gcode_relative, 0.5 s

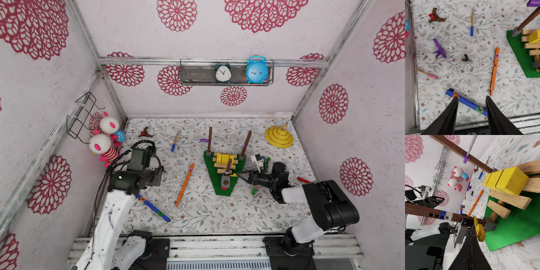R 289 -115 107, 33 92 -20, 35 -31 -88, 0. L 247 270 205, 50 -6 -87, -14 -99 -1, 48. Camera -93 83 909, 62 -3 -79, -2 -100 2

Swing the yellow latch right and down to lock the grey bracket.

T1 G91 G1 X-0.7 Y-3.9 Z-15.1 A0.1 B2.3 C-0.5 S0.0
T2 G91 G1 X0.0 Y0.0 Z0.0 A0.0 B0.0 C0.0 S48.1
